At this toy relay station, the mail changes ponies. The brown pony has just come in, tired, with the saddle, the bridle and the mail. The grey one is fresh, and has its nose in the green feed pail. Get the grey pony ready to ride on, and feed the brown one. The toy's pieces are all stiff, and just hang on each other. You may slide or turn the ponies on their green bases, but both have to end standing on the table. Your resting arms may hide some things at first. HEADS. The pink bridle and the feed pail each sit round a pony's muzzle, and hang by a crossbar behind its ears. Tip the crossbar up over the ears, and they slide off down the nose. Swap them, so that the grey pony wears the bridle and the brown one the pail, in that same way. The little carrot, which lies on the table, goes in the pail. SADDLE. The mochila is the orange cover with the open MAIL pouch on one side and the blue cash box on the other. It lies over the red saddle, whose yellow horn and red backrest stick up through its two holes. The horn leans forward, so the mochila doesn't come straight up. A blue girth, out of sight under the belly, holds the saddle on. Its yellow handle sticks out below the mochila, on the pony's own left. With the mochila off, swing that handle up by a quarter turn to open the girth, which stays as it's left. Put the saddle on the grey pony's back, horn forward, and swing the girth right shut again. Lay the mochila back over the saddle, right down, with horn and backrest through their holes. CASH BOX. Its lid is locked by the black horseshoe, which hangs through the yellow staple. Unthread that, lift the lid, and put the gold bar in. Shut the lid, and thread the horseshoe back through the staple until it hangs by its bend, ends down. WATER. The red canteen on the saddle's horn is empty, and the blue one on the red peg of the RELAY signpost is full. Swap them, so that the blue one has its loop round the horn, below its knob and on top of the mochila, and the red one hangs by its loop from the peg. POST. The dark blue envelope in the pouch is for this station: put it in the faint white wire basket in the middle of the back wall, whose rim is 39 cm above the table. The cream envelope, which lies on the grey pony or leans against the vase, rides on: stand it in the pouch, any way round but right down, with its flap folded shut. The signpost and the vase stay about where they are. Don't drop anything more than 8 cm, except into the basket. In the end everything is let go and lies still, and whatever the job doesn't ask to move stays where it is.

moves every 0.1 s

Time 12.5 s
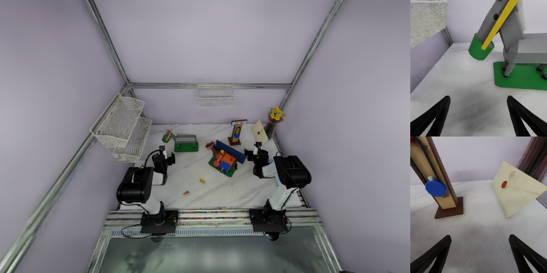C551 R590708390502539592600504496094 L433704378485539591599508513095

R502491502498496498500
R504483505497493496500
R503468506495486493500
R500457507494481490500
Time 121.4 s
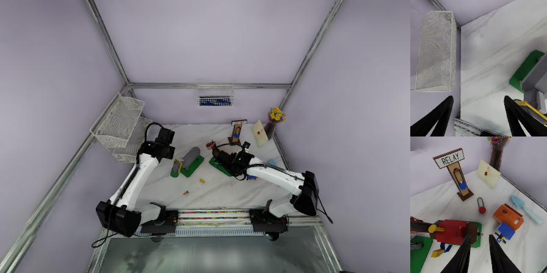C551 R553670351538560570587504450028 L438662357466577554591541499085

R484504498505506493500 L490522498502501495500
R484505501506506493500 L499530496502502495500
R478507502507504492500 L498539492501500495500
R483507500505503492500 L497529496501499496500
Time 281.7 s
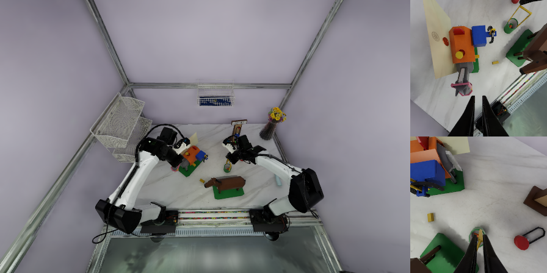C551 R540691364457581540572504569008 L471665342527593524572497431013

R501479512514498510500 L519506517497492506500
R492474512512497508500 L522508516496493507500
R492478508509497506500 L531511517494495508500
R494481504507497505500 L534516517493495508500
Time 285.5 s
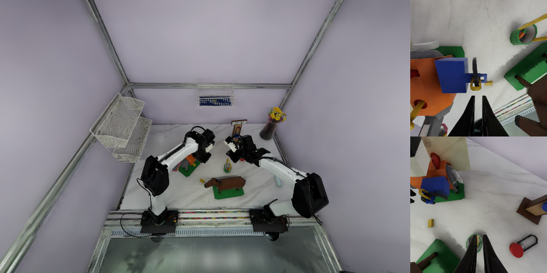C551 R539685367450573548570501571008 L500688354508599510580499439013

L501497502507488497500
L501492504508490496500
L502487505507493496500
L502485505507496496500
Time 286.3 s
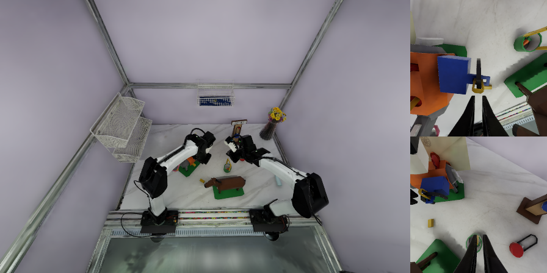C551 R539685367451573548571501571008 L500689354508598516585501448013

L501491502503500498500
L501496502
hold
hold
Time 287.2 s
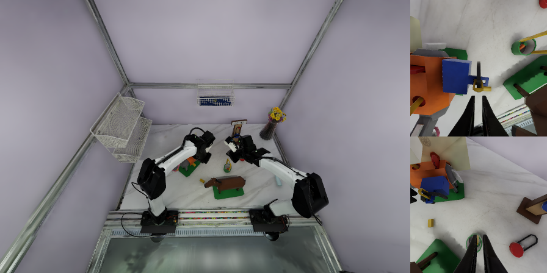C551 R539686367451573548571501571008 L501688355511598519585501448013

L500522501497500501500
L500522502497500501500
L500523502496500502500
L500522502496500502500
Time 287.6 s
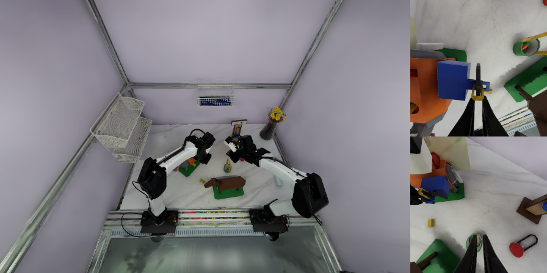C551 R539686367451573548571501571008 L501691356511598519585501448013

L499520501497500502500
L499514499
L500508498499500501500
L500507498
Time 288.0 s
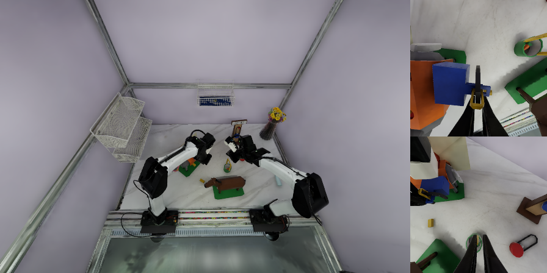C551 R539686367451573548571501571008 L501692356510598519585501448013

L499507499
L498507499
L498506499
L498506498
L498507498
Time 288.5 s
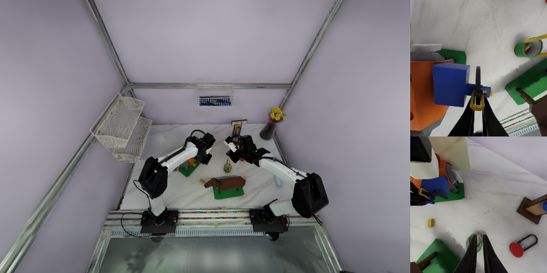C551 R539686367451573548571501571008 L501693356511598519586501448013

L498506498
L498505499
L499503500
L499503500
L499503500
L499503500
L500502500
hold
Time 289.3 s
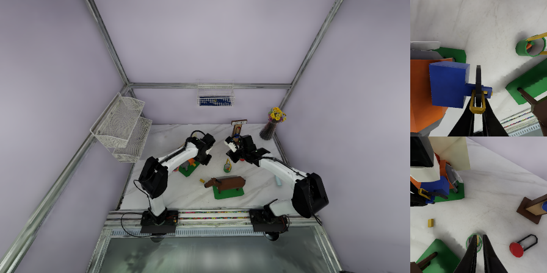C551 R539686367451573548571501571008 L501694356510598518586501448013

L500501500499501500488
L500500500499501500488
hold
hold
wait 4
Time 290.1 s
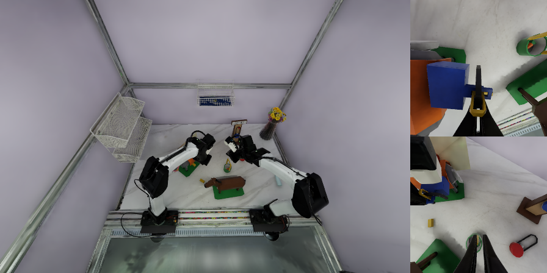C551 R539686367451573548571501571008 L501694356509598518585501448005

hold
hold
L500496500503503498496
L500494500505505496496
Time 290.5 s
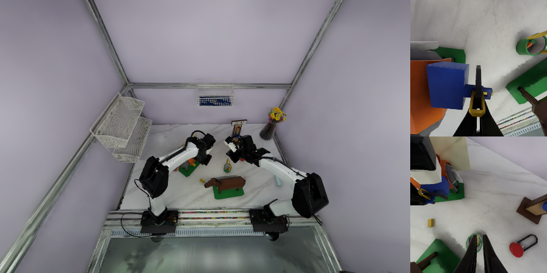C551 R539686367451573548571501571008 L501694356509598518585501447005

L499494500508508493496
L498492501511511491496
L499489503513509489496
L501490507514506489496
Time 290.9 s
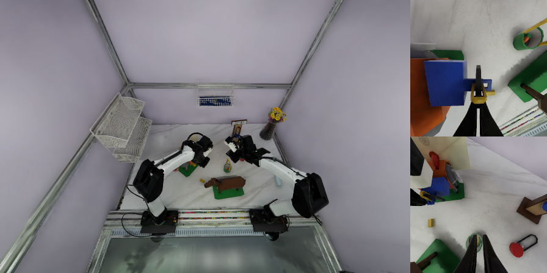C551 R539686367451573548571501571008 L499695354516596522580500439005

L504493509517503487496
L505495510520501484496
L505494511523500482496
L506491513525499481496
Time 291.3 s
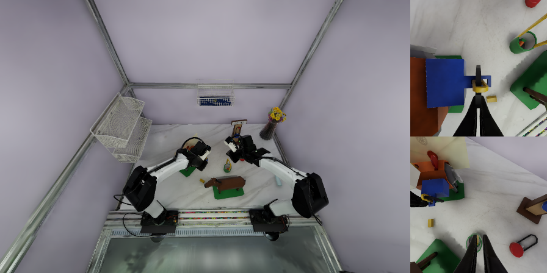C551 R539686367451573548571501571008 L499698353528590534578500437005

L507490516526498480496
L508489516526498480496
L509488516526498479496
L509487515527498479496
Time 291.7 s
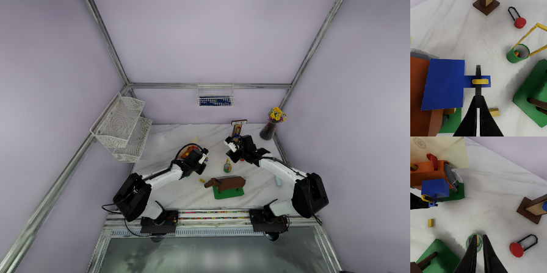C551 R539686367451573548571501571008 L500700354541576551578500437005

L509489514526498479496
L509490513525498480496
L508488512525498480496
L507487511525498480496
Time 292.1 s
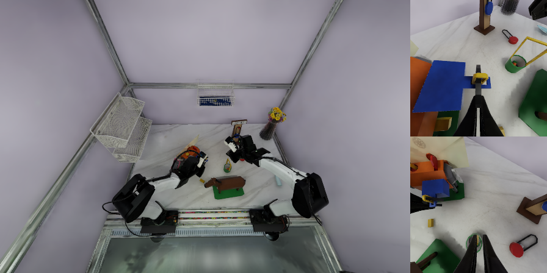C551 R539686367451573548571501571008 L502702356552557564578499437005

L505486511523498482496
L504484510520498483496
L499480504515498487496
L495476497511498491496
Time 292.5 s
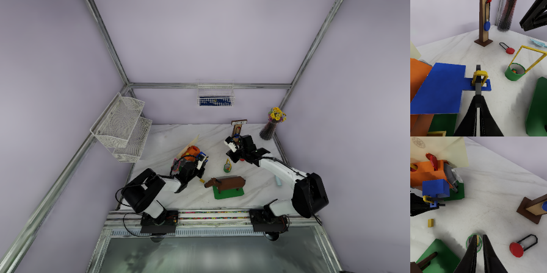C551 R539686367451573548571501571008 L503703357557542570578499437005

L492475492508498493496
L490474492507498494496
L491478494506498494496
L491485494504498496496
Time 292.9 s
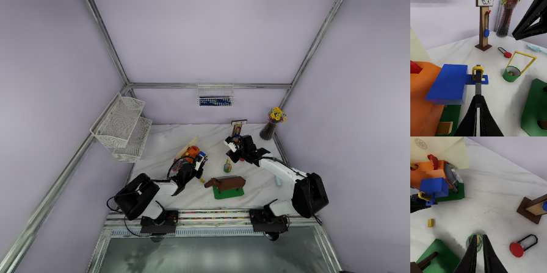C551 R539686367451573548571501571008 L501698355558537572578499437005

L492489493503498497496
L492488492503499497496
L492488492503499497496
L492491496503498497496
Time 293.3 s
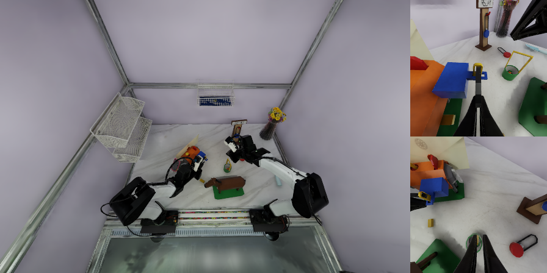C551 R539686367451573548571501571008 L499697353558537572578500438005

L494494498503499497496
L495495500503499497496
L496494500503499497496
L497493501503498497496
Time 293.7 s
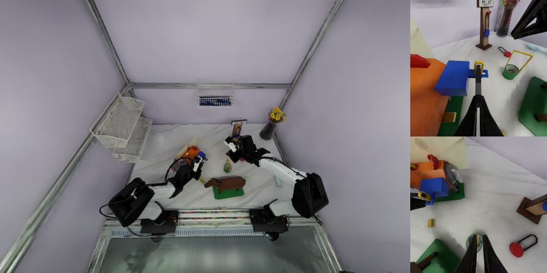C551 R539686367451573548571501571008 L499697353558538573578500438005

L497493500503499497496
L497493500503499497496
L498493500503499497496
L498492501503499497496
L499490502503499497496
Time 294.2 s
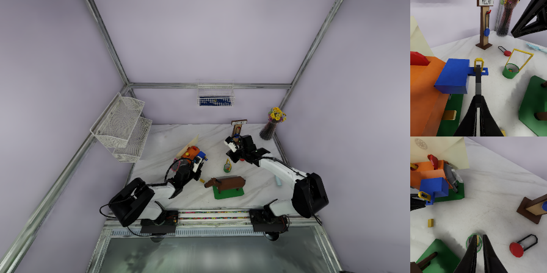C551 R539686367451573548571501571008 L498698353558537573578500438005

L499490502503499497496
L500492501502499498496
L500496501
hold
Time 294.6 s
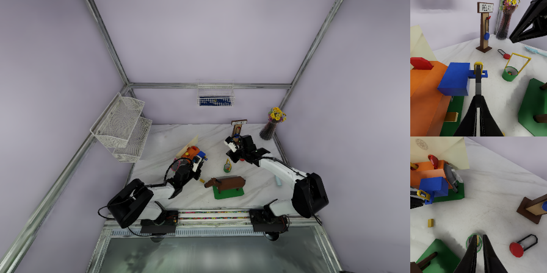C551 R539686367451573548571501571008 L498696353558535574579499438005

hold
hold
L494496494
L490493487
L488484479
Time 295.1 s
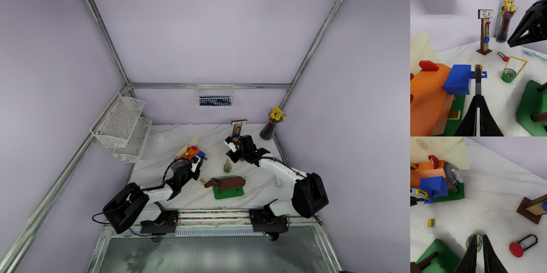C551 R539686367451573548571501571008 L497693352558532575579499439005

L490483474497500503496
L493488469492500508496
L495496466488501512496
L493497467485500515496
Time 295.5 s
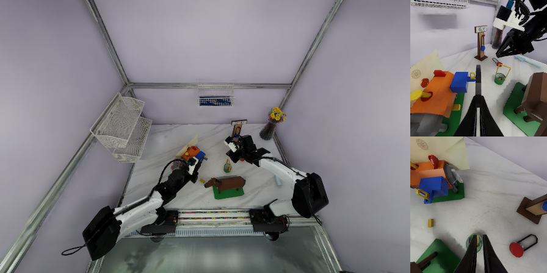C551 R539686367451573548571501571008 L496679342560528575578500437005

L488495469484498517496
R494496494503501501500 L477496472484498516496
R489492487506502501500 L467498475485497516496
R487488486507502502500 L464505480486498514496
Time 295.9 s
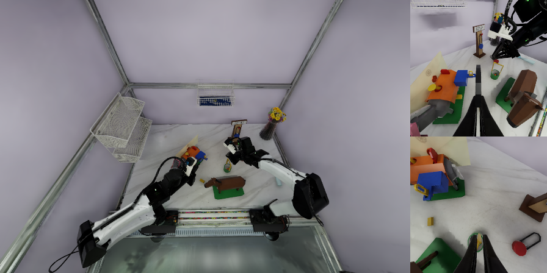C551 R538688363452574547570501571008 L491669335558536573578500438005

R480472486509502503500 L464506480486499514496
R476461489510502503500 L466503480486500513496
R472457487509502502500 L468499477485502512496
R479462492507503502500 L476501479488504510496
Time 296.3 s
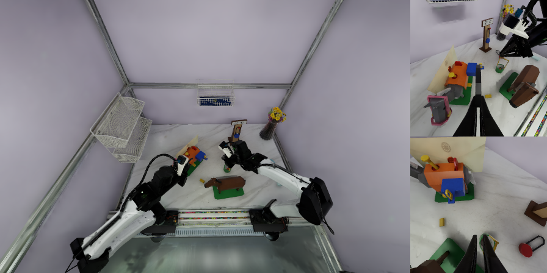C551 R529682357450571550568497573008 L480664332551545573582500443005

R479478495507502504500 L481501475487505511496
R478498495506500505500 L484501471485506512496
R469510492506498507500 L483494468483505513496
R474508495505498507500 L486498475486504511496
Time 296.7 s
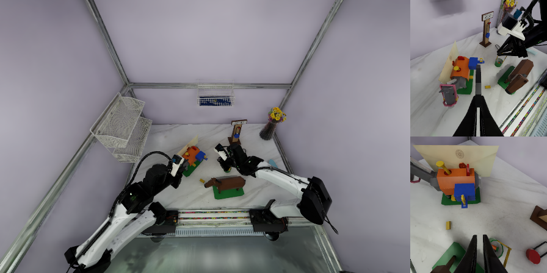C551 R522684353448569550566496575008 L475658327550553568581500441005

R475512502507498511500 L490510481488504510496
R476512506509498514500 L493521485490503509496
R476513506509497515500 L496519488492503507496
R474510506509496516500 L498513491494503506496
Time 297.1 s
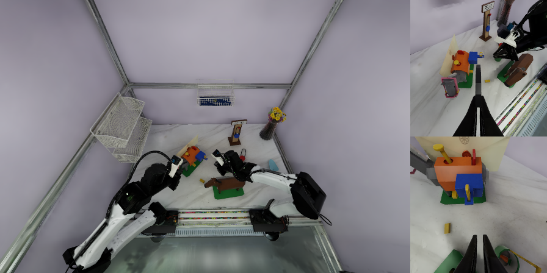C551 R519694352444566550565497576008 L473660324548559565581500441005

R474500508511497517500 L498511492495503505496
R475495508511497517500 L499510493495503504496
R478493507510497516500 L499509493496503504496
R481488507508497513500 L499509494496503504496
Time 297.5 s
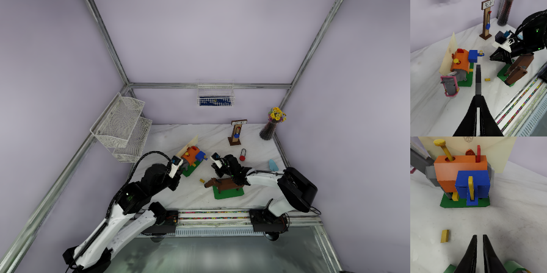C551 R515701353437557552564499577008 L473661324547561564581500441005

R482484508508498512500 L499508495497503504496
R483482509507498511500 L500505496498502503496
R484484509507498510500 L501503498
R485487508506498509500
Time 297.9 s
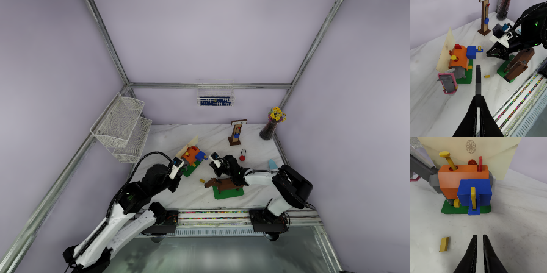C551 R511700355433551554562500578008 L473663322547564561579501439005

R486486508506499509500
R487485508506499509500
R489485507505499508500 L500498501
R491486505504499507500 L500498501
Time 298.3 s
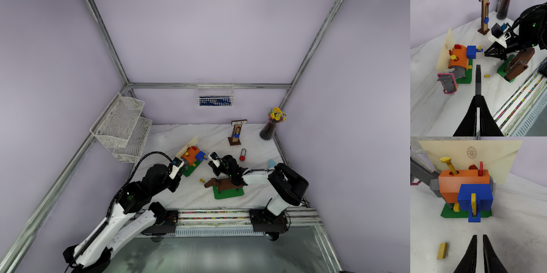C551 R509699357431547555562500578008 L473663322546564561579501439005

R493487503503499505500
R494487503503500505500
R494489503502500504500
R494489503502500504500
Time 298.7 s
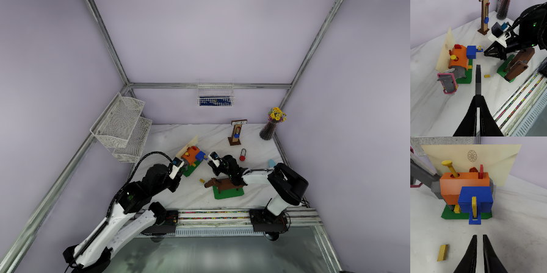C551 R509699357430546555562500578008 L473663322546564561579501439005

R495490503502500504500
R495491502502499503500
R496493502
R497495501
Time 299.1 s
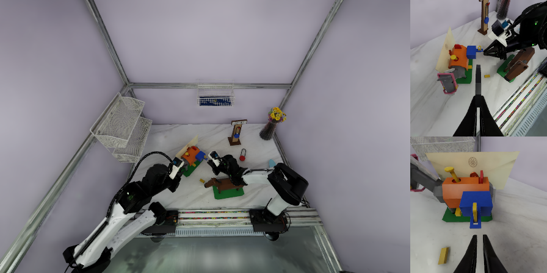C551 R508697358429543555562501579008 L473663322546564561579501439005

R498497501
hold
hold
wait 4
R498494500500501500500
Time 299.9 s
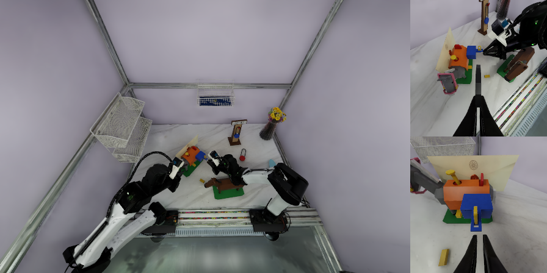C551 R508696358428542555561501579008 L473663322547564561579501439005

R495487500501501501500
R494480500
R496477500
R498474502
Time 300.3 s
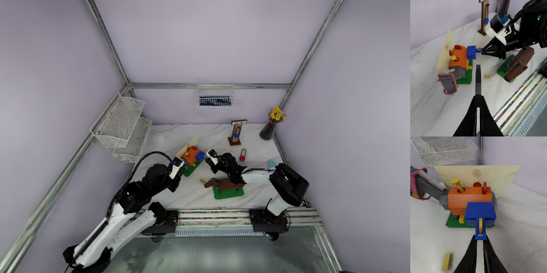C551 R505691358427541555560500580008 L473663322547564561579501439005

R498473503
R497477504
R496482504499502500500
R495485505500502501500
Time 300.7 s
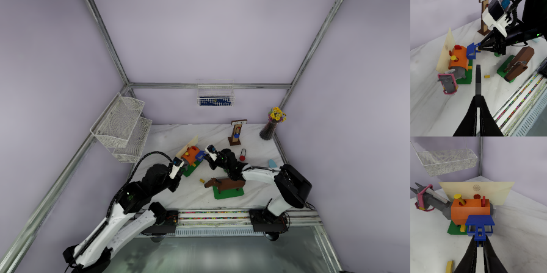C551 R502683361426538556560500580008 L473663322547564561579501439005

R493484506502502503500
R490484508503502504500
R488485510503502504500
R486487513503502505500
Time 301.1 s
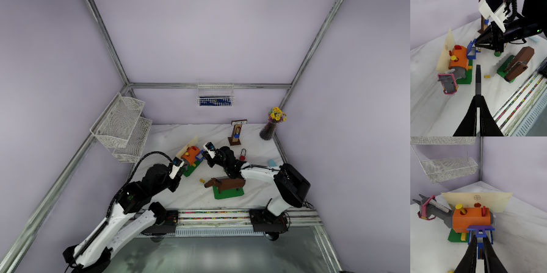C551 R498678363425534557560500580008 L473663322547564561579501439005

R485488515504502506500
R484490515504502506500
R485492513504502506500
R487492511503502505500
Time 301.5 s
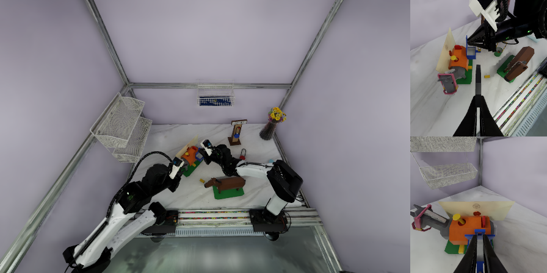C551 R494677367424529558561501580008 L473663322547564561579501439005

R490493509503502504500
R492494508502502503500
R493496508501502502500
R493498507
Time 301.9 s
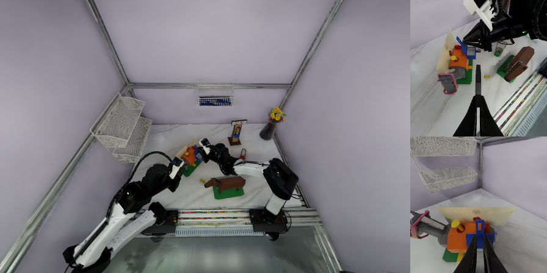C551 R491676370423526558561501579008 L473663322547564561579501439005

R493499507
R495500505
R497501502500501501500
R498501500
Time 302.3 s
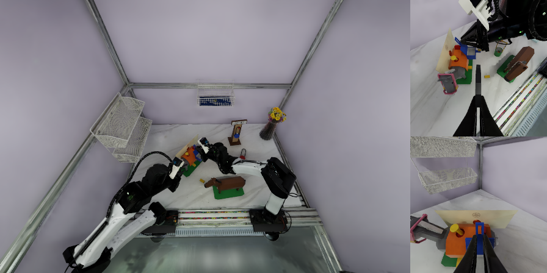C551 R489675371423526558561501580008 L473663322547564561579501439005

hold
hold
hold
hold
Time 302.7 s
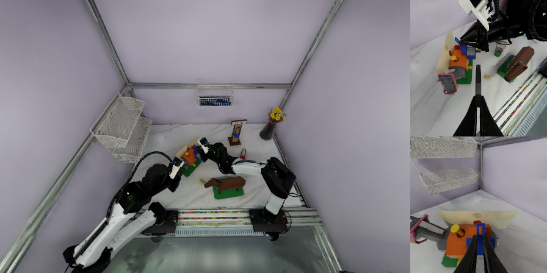C551 R489675370423525558561501580008 L473663322547564561579501439005

hold
hold
hold
hold
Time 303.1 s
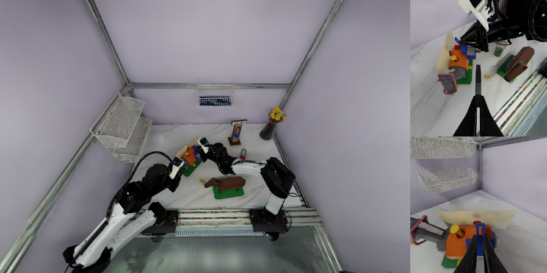C551 R489675371423525559561501579008 L473663322547564561579501439005

hold
hold
L496493493
L491486487501500499496
L483479479
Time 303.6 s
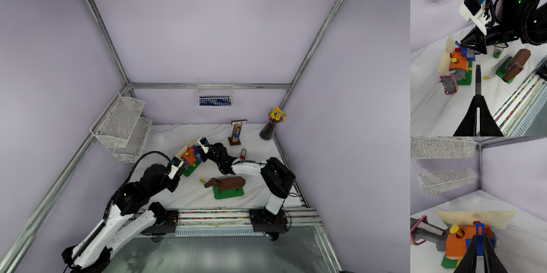C551 R489675371423525559561501579008 L473658321549561563578501438005

L476479473
L479490477496498503496
L486504485494499504496
L491516493492498506496
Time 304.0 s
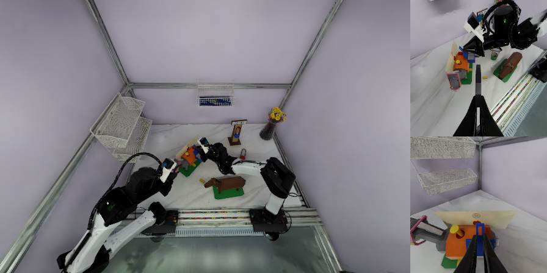C551 R489675371423525559561501579008 L468651316550558564578501438005

L494517496493498505496
L496514497494499504496
L497512497495499503496
L498512497495499503496
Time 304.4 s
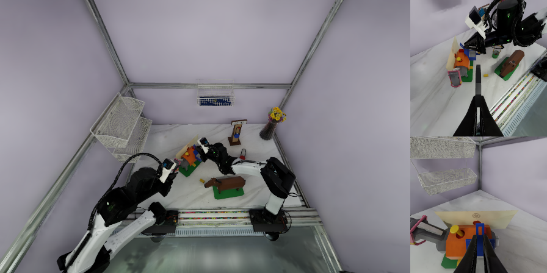C551 R489675371423525559561501579008 L468652315549560563579501438005

R509498494 L498511498496499503496
R517496487 L498511498496499503496
R528494480500498498500 L497510499496498503496
R534482476502497498500 L497509500497498502496
